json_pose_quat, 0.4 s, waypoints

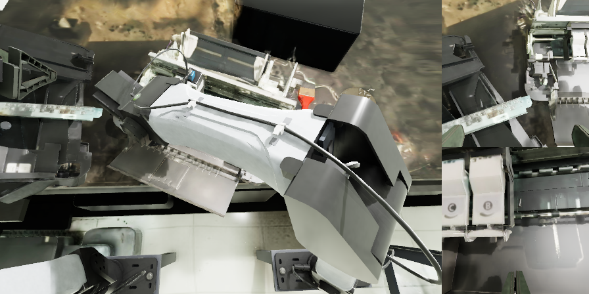R 332 70 94, 56 -14 -82, -43 -89 -14, 4. L 343 313 263, 57 -27 -77, -42 -91 1, 92. Camera 59 0 553, 40 -3 -92, -3 -100 2
{"right": {"position": [0.332, 0.070, 0.094], "rotation": [0.001, -0.926, 0.231, -0.300], "gripper": 0.004}, "left": {"position": [0.343, 0.313, 0.263], "rotation": [0.076, 0.920, -0.200, 0.327], "gripper": 0.092}}

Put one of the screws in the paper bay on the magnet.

{"right": {"position": [0.332, 0.040, 0.118], "rotation": [0.027, -0.918, 0.231, -0.321], "gripper": 0.000}}
